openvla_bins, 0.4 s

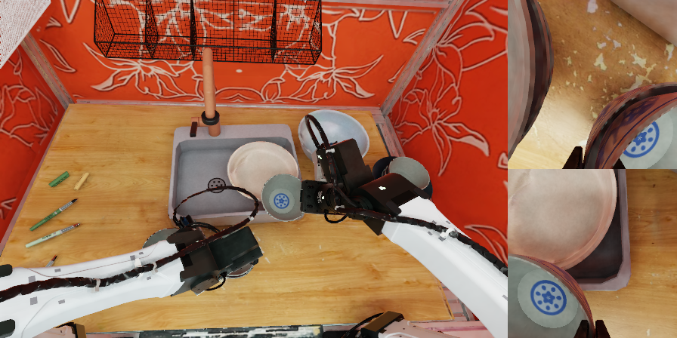R 124 67 640, -26 10 96, 96 10 25, 6. L -90 219 631, -4 29 96, 84 -52 19, 17. Camera 717, 7 -56 -83

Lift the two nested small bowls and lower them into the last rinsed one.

142 135 138 100 133 124 0 128 103 93 128 129 127 0
